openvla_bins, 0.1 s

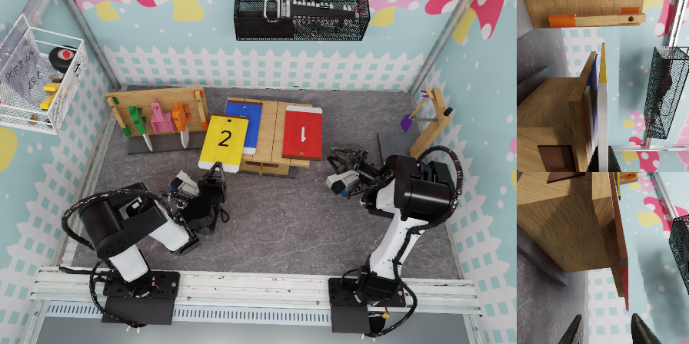R 224 -52 951, -78 -51 35, 5 -62 -79, 38. L -113 -16 891, 14 -86 49, 1 -49 -87, 4. Camera 922, 0 -48 -87

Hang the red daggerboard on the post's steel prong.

127 127 129 129 128 128 101 128 128 128 128 128 128 0
